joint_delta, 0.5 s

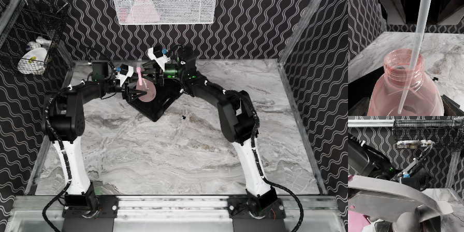R joints 29 136 108 30 -61 1, 462 121 241, 0 100 2, 100 0 0, 31. L joints -1 126 84 -3 78 44, 472 130 140, 13 -98 -15, -99 -13 1, 78. Camera -102 -22 852, 51 2 -86, 0 -100 -2

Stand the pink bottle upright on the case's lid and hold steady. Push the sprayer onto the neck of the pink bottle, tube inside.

R494519494513499506488 L500500500500500500488
